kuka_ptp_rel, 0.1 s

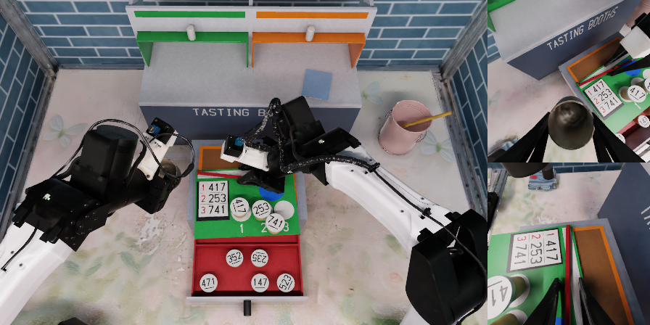R joints 30 105 82 -36 -34 -45, 337 5 151, 8 70 -71, 100 -9 1, 28. L joints -25 70 67 -47 2 7, 300 154 231, 56 -31 -77, -53 -85 -4, 55. Camera 2 -4 867, 45 1 -89, 1 -100 -1

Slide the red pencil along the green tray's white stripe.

R: GRIP(27.5)
L: GRIP(49.4)
